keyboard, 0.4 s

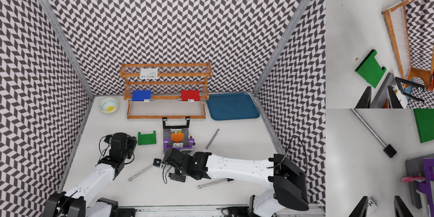R 26 784 285, -34 89 32, 21 -26 94, 40. L -170 777 429, 16 60 79, 34 -78 52, 25. Camera 875, -2 77 64, 100 2 0

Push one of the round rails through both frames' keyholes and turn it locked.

R> a13 f1 w6 k2 q7 l3 L> a39 w25 k2 q1 j7 x1
